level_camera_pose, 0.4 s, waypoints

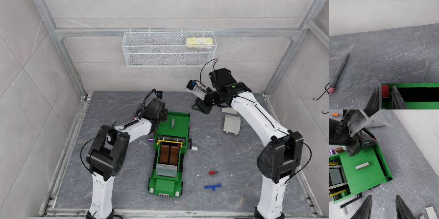R 137 662 569, -50 77 40, 51 -12 86, 36. L -30 786 634, 10 61 79, 99 2 -14, 21. Camera 899, 0 78 63, 100 0 0
R534666392450577540551488586036 L493696409510561579599502486021

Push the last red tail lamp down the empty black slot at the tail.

R541665372475594523531485594036 L491690400510561579599502486021
